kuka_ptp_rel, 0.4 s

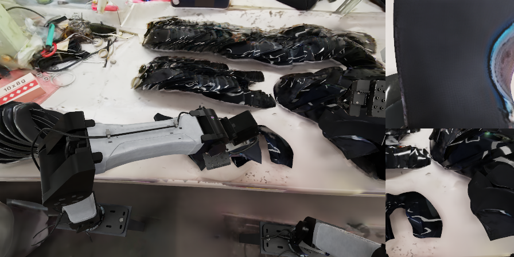R joints -12 76 98 -83 -7 -10, 276 -337 315, 51 1 -86, 1 -100 -1, 95. L joints -62 107 83 -52 -12 10, 222 -36 92, 29 -10 -95, -91 -34 -24, 67. Camera -22 13 703, 45 3 -89, 11 -99 2

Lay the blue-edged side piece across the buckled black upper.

L: PTP_REL {A1 -3.87, A2 9.50, A3 12.09, A4 -2.97, A5 -3.37, A6 -1.92}
L: GRIP(62.0)
